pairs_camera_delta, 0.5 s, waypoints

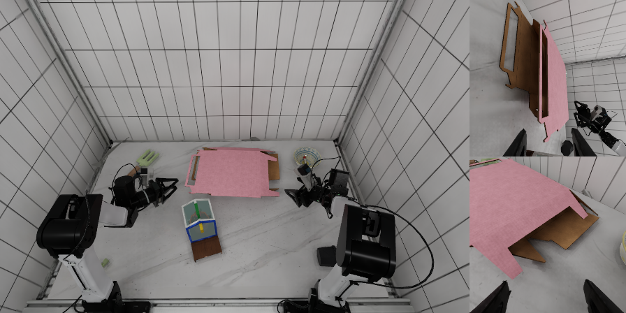R 227 113 941, -59 -17 79, 73 -54 42, 73. L -234 111 950, 75 -30 58, 30 -63 -72, 44. Camera 898, -1 -66 -75

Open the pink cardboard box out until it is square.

R: position x=-3 y=+1 z=-1 rotation rx=-0.5 ry=-1.9 rz=+0.2 grip=+1 | L: position x=+18 y=+26 z=+1 rotation rx=+0.2 ry=+7.4 rz=+1.4 grip=+1
